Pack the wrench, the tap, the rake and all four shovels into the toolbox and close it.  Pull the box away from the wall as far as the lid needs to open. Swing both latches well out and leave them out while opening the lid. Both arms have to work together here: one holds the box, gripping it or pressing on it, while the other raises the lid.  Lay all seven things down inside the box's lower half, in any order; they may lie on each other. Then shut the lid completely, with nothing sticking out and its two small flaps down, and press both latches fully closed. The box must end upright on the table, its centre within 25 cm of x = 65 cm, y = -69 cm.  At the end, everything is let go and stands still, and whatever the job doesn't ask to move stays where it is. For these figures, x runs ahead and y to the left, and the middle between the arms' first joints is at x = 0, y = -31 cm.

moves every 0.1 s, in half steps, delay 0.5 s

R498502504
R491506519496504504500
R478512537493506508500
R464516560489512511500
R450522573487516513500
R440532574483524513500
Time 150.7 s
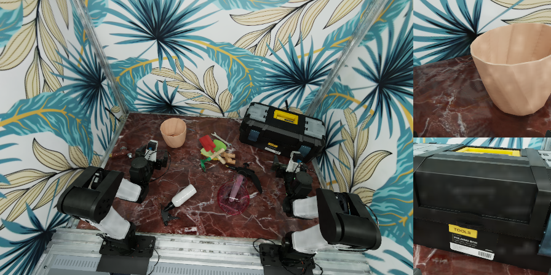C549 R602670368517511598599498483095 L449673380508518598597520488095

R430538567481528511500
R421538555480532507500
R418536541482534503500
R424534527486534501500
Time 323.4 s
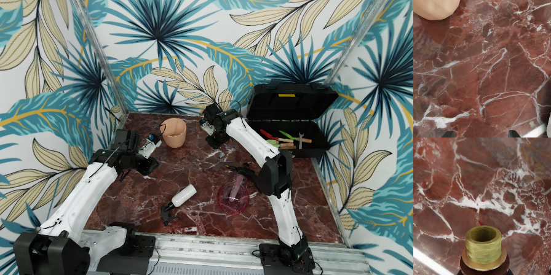C549 R521669384497595531575481563028 L455661352531583546583499445041

R498512502
R498512502
R498512500
R498512500
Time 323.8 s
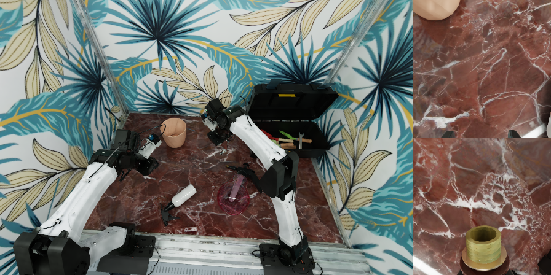C549 R522660384496593537577479561028 L455661352531583546583499445041

R498512502
R498510502
R498510502
R498510500
R498510500
R527508508500506500490
R557506516502514500490
R569502520504516502490
R582476523510520505490
R578448525519520509490
R578438527521520509490
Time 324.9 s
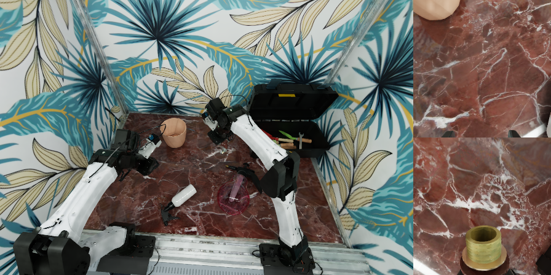C549 R523660384496593537577479560028 L455661352531583546583499445041

R553446521518514507490
R559458520516514507490
R567468518514516505490
R579468519514518505490
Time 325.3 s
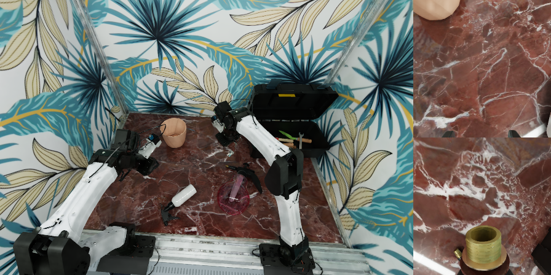C549 R536667387503594533582479553028 L455661352531583546583499445041

R559462518514514505490
R559458520516514505490
R563458520516516505490
R573460519516518505490
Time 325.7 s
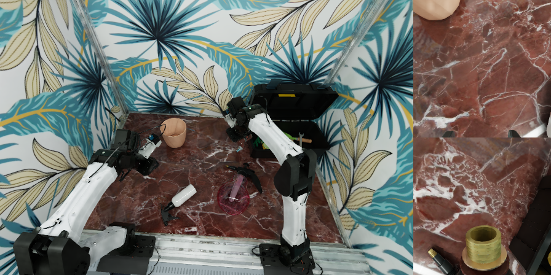C549 R547664390504593537587478544028 L455661352531583546583499445041

R557460514514514505490
R563460514514514505490
R565462514516514505490
R575462515516516505490
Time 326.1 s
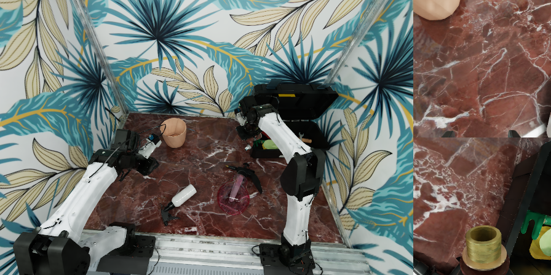C549 R558663393507592539591478535028 L455661352531583546583499445041

R555462513514512505490
R561462514516512505490
R561462512516510505490
R571464514516512505490
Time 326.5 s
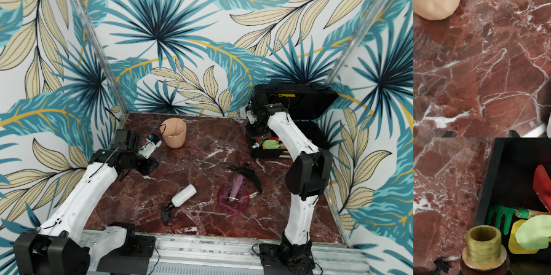C549 R570663396511591540594477525028 L455661352531583546583499445041

R553464511514508505490
R559464510516508505490
R561464512516508505490
R571466514516510505490
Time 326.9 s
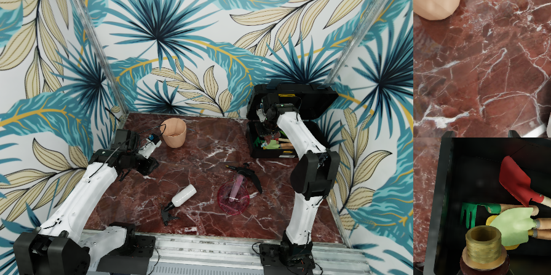C549 R582662398515590541596477515028 L455661352531583546583499445041

R553464511514506503490
R557466512516508503490
R559466516516506503490
R569466522516508503490
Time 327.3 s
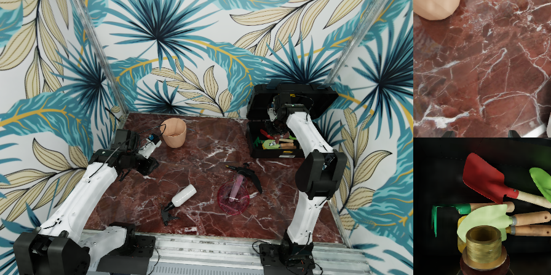C549 R594662399517589542597478506028 L455661352531583546583499445041

R553468521516506501490
R560472522516508501490
R564486524512508501490
R574488525512510501490
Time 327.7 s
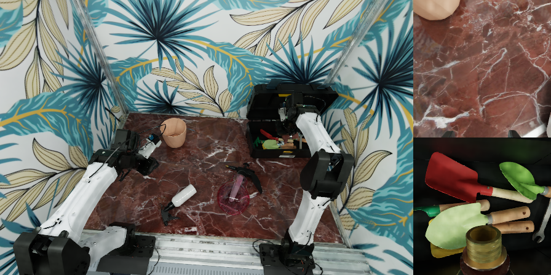C549 R605662399520589542598479498028 L455661352531583546583499445041

R558488524510506501490
R562488522510508501490
R564486524512508501490
R576486523512510501490
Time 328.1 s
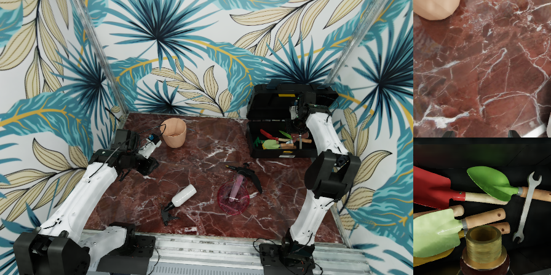C549 R616659400523587544597479490028 L455661352531583546583499445041

R555490519508506503490
R558504522508506503490
R554516529506506504490
R546520529504504504490
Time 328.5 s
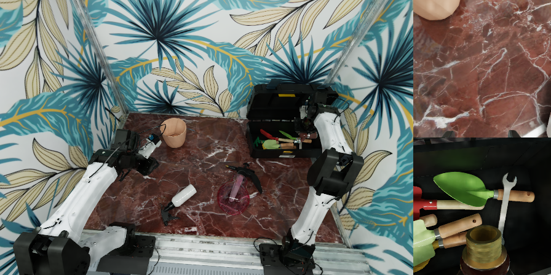C549 R628659402526586544596480482028 L455661352531583546583499445041

R526540536502502504490
R512556537498500504490
R502544532
R500552528498498504490
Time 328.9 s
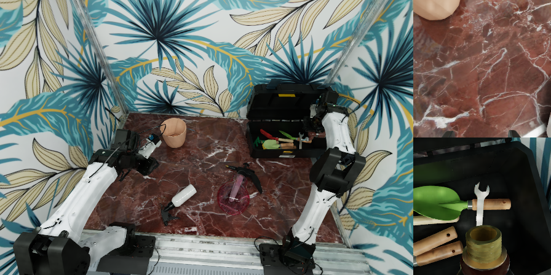C549 R640660404529585544595481474028 L455661352531583546583499445041

R499556520496500504490
R499540518
R499548516498500502490
R499550514498500502490
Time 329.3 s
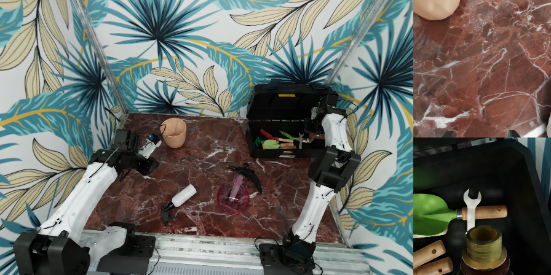C549 R644670408529586541594481473028 L455661352531583546583499445041

R499554510496500502490
R497560508
R496554506496502502490
R496542506
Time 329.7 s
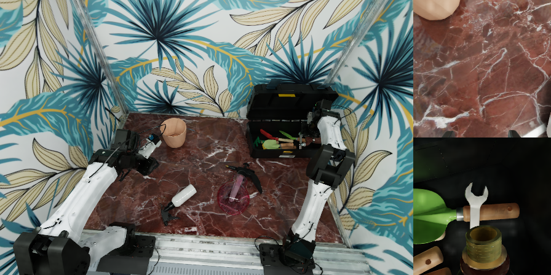C549 R645678408527589537595482474028 L455661352531583546583499445041

R499526510
R499522510
R499520512
R499522510502500500490
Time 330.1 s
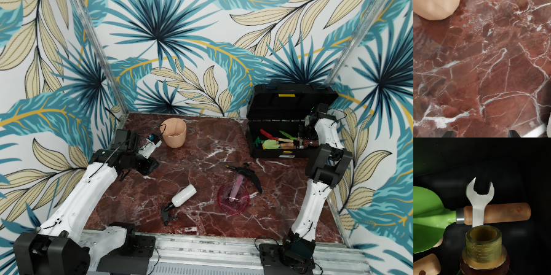C549 R645686408526591533595482474028 L455661352531583546583499445041

R497524508
R497528508
R496524506
R496520506
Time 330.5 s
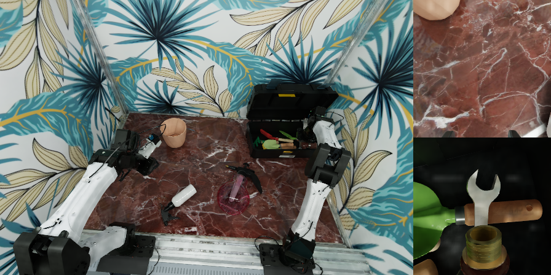C549 R645689408526591533595483473028 L455661352531583546583499445041

R496514506
R497510508500498500517
R496510506500498500517
R496510506500498500516
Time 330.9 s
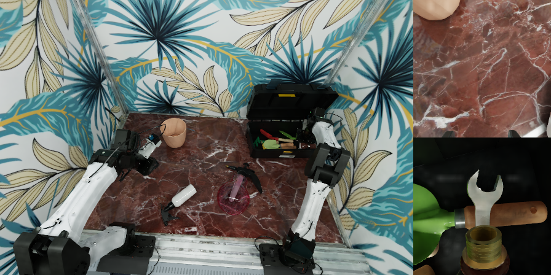C549 R645692408526591533595483473028 L455661352531583546583499445041

R496508506
R496508504
R496508502
R496504502
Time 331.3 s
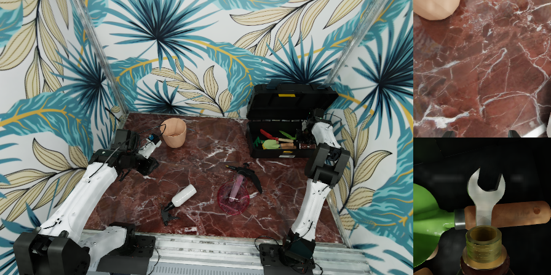C549 R645692408526591533595483473043 L455661352531583546583499445041

R496498502
R496494502
R498494502
R500496500
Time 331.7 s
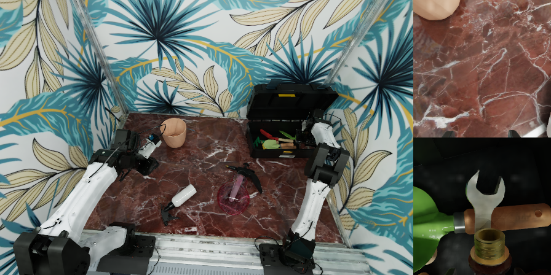C549 R645694409526591533595483473044 L455661352531583546583499445041

hold
hold
hold
R500466496
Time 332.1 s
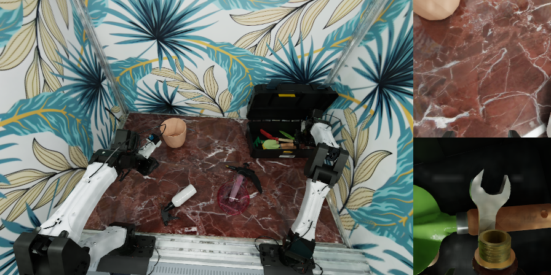C549 R644694409526591533595483473044 L455661352531583546583499445041

R500434494
R495398486504500500500
R488386475506500500500
R465388452506498500500
R449368447514494499500
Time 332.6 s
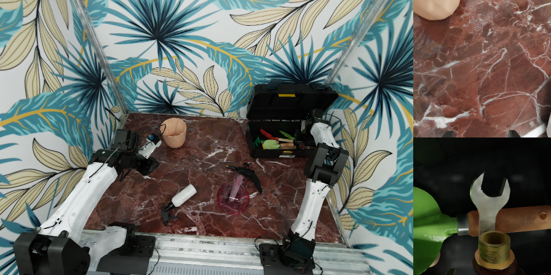C549 R644693409526591533595483473044 L455661352531583546583499445041

R425384457514492501500
R413412479514488503500
R407452494508488505500
R405488494501490510500
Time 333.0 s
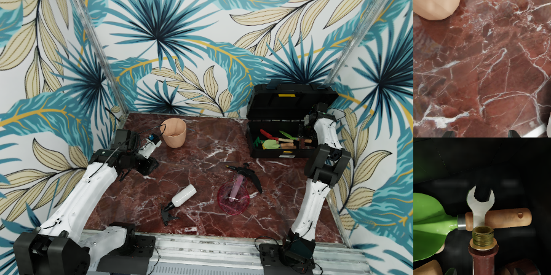C549 R644681409527590535595482473044 L455661352531583546583499445041

R405496492499492512500
R407488490501492512500
R405476486503492512500
R405470486503492512500
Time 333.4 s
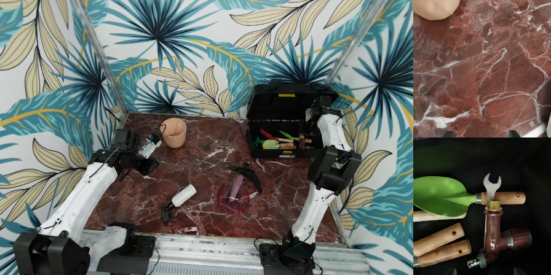C549 R632666404525588541596482478044 L455661352531583546583499445041

R405472484503494514500
R405478482501494514500
R405484480499494514500
R405484480497492514500
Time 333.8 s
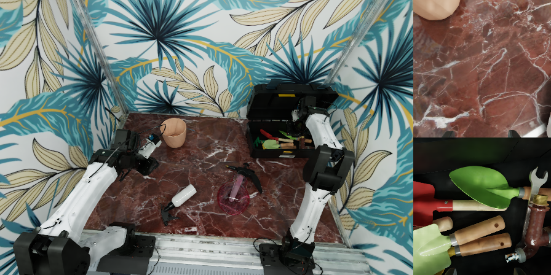C549 R617670404519590539598486486044 L455661352531583546583499445041

R407482480497492514500
R407482480497492514500
R407480480499494512500
R407486486499494512500
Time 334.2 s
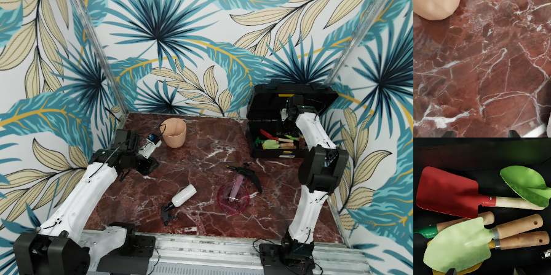C549 R602669404513591540599490492044 L455661352531583546583499445041

R409492490499496512500
R427494493499498510500
R438512500500502508500
R444532507498504506500
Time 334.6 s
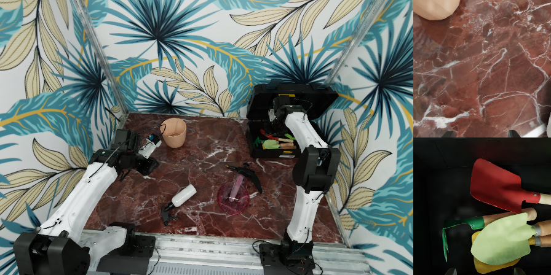C549 R587670403506592539600494498044 L455661352531583546583499445041

R462534508498504506500
R480532505498504504500
R496530504498506504500
R502534504
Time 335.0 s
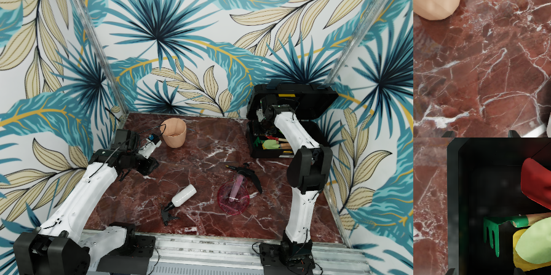C549 R574669403502592539600497503044 L455661352531583546583499445041

R502546504
R502554504
R502556506
R502554508
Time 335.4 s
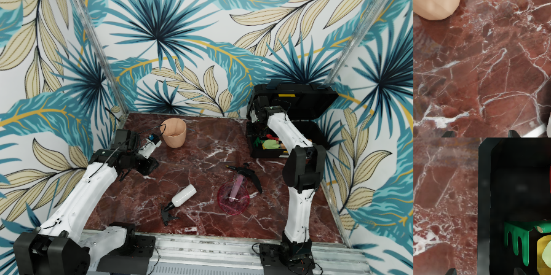C549 R568673404500592539600498503044 L455661352531583546583499445041

R504540506
R504526504
R504516502500502502460
R506512500500502502460
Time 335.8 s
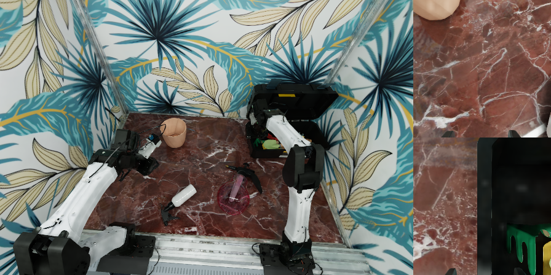C549 R568678404500592538600499502044 L455661352531583546583499445041

R506514498498502502477
R504514496498502502489
R500514496498502502489
R500514496498502502489
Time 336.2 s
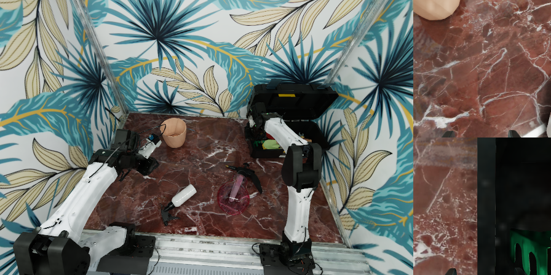C549 R568682405500592539600499502023 L455661352531583546583499445041

R490514497
R482514497
R474514498
R466514498
R456514499
R448514499
R440514498496502504490
R432514496496500506490
R429514492495498508490
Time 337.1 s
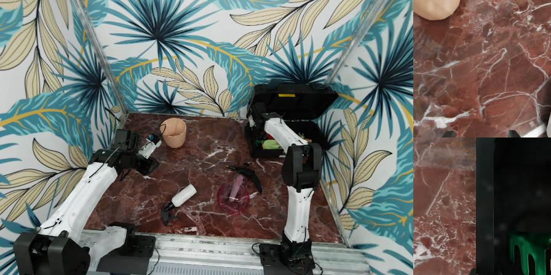C549 R568682405501592540600498502012 L455661352531583546583499445041

R429514490495498510490
R429514490495496510490
R429514488495496510490
R427514489495494510490
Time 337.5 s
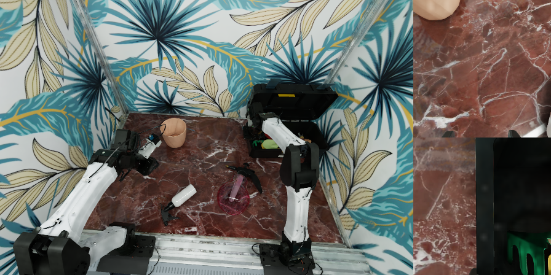C549 R566682406505591541600495500012 L455661352531583546583499445041

R425514489495494510490
R427514489495492510490
R433514488493492510490
R437514486493492510490
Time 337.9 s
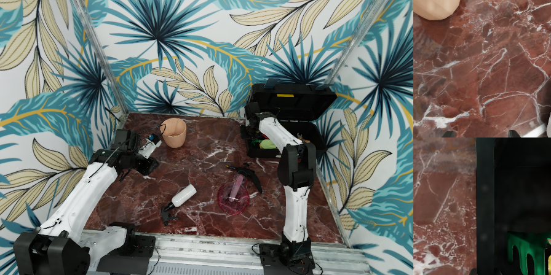C549 R564682407506591541600494498012 L455661352531583546583499445041

R439514486493490510490
R441514484493490510490
R443514484493490510490
R445514485493490510490
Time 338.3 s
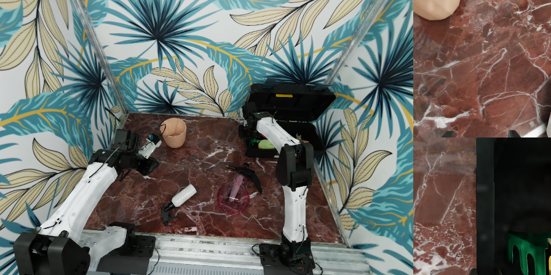C549 R562682407507591541600494496012 L455661352531583546583499445041

R445514485493490510490
R449514485493490510490
R451514485493490510490
R455514485493490510490
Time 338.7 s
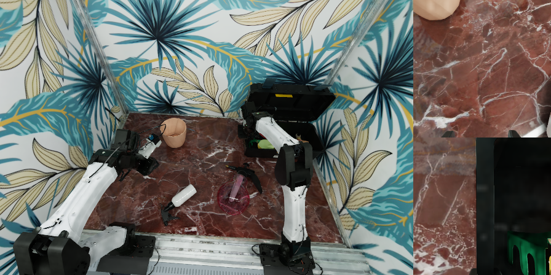C549 R561682407507591541600494496012 L455661352531583546583499445041

R459514485493490508490
R461514484493490508490
R461514486493490508490
R467514486493490508490
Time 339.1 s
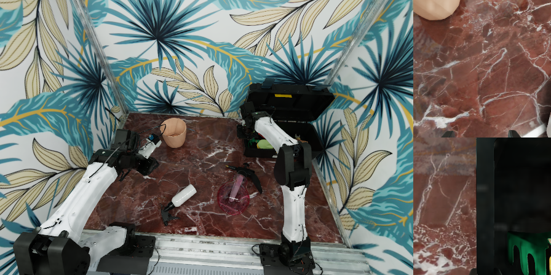C549 R560682407507591541600494496012 L455661352531583546583499445041

R473512488495490508490
R481512489495492508490
R485512491495492508490
R485512491495492508490
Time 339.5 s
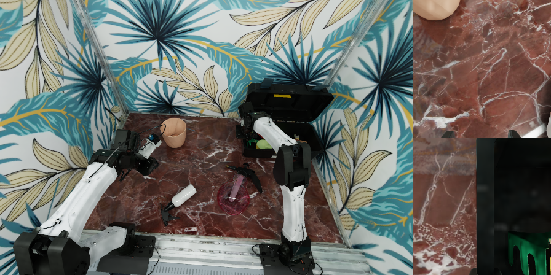C549 R558682407507591541600495496012 L455661352531583546583499445041

R485512491495492508490
R485512491494492506490
R487512491494492506490
R485512491495492508490
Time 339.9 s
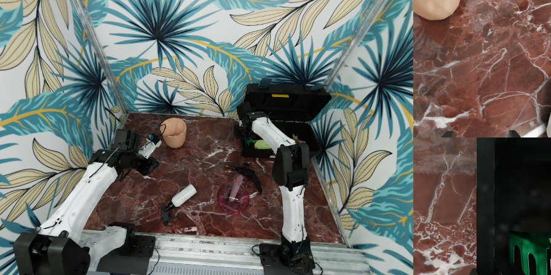C549 R557682407506591541600495497012 L455661352531583546583499445041

R485512491495492508490
R487512491494492506490
R485512491495492508490
R485512491495492508490
R500512492495492508540
R512510493494492506540
R518508495494496504535
R545496507502506494507
R549496507501510492500
R551496509503510490500
R551494509503512490500
R551496509503512490500
R553464509503512490500 L529500510504502498460
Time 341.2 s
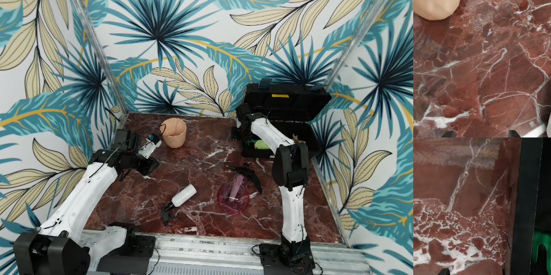C549 R551684405496593538600503505057 L455661352531583546583499445041

R555436511505512490500 L557502520508502494460
R555420511505512488500 L570502526510502493479
R573404513515514487515 L574506531509498491500
R593398512523514487515 L572506538511496491500
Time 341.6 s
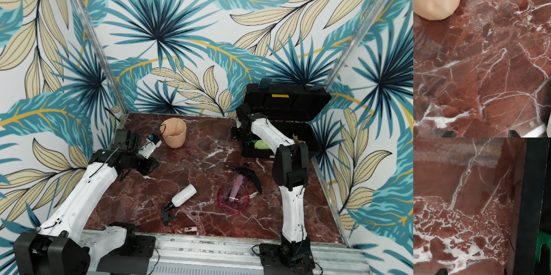C549 R551684404495593537600503506057 L455661352531583546583499445041

R613394507529516484508 L579506543513496491500
R607394511531516482500 L552502535512494493500
R596394526533518482500 L528500528510492493500
R598394528537518482500 L534498530512492493500
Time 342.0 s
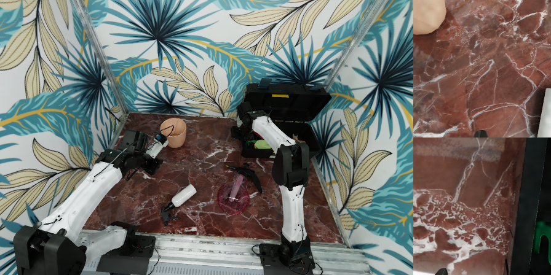C549 R550680403491594534600507507063 L465661353536581546580498441000

R613394517539518482500 L558502532512496493500
R607402515537518482500 L552504527508498494500
R620384521543520483500 L556502531510496493500
R600394528541518481500 L534492528512494493500
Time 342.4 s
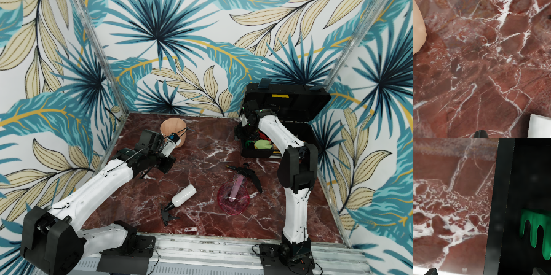C549 R557675400491593536599508507071 L475662357540578549579498439000

R590410524535518482500 L532490524512494493500
R599404520537518482500 L546488529511496491500
R617396513539520484500 L566492536513498491500
R613398511537520482500 L556494531512498493500
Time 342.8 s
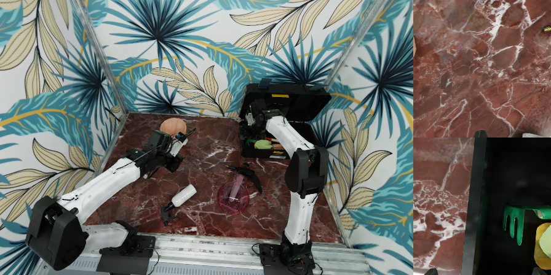C549 R562670399490591541599507507071 L482664359542576550579497439000

R619382513543522481500 L562484536515498491500
R601394516539520482500 L546474535515496489500
R609396509539520482500 L565476540517498489500
R621388510541520483500 L577480541517498487500
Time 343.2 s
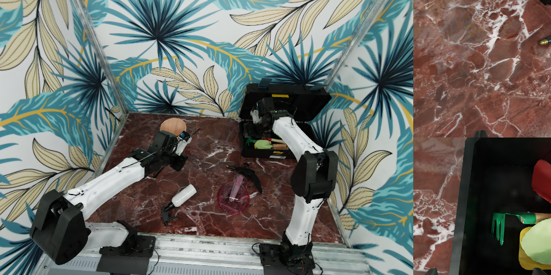C549 R567666398489588546599508508071 L489665361544574552579497438000

R613400511537522482500 L562480536515498489500
R619390509541522481500 L566480538517498489500
R599400508537520482500 L546476535515496489500
R609396507539520482500 L566478538517496489500
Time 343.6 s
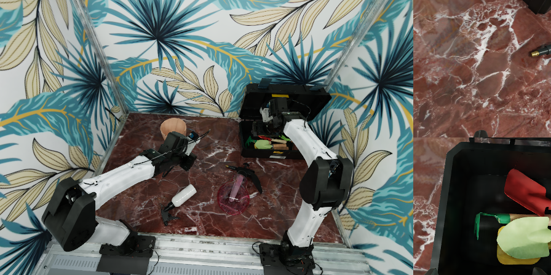C549 R574659398489583554599508508071 L497665364546571554578497437000

R625386510543522483500 L577480539517498487500
R615398511537524482500 L562480534515498489500
R617392509539524482500 L566480536515498487500
R597402506535522482500 L548478531513496489500
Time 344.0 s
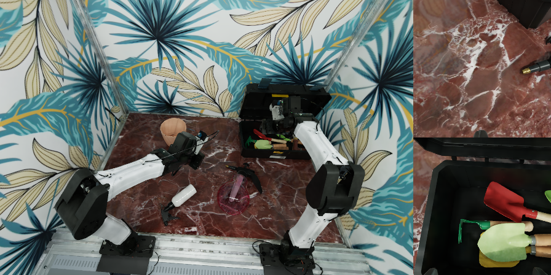C549 R582653398489578561599508508071 L506666367549567556577498436000

R609394509539522482500 L568478536515498487500
R625384512543524481500 L578482537515498487500
R615394509537524482500 L562484532513498489500
R615388511539524482500 L566484532515498489500
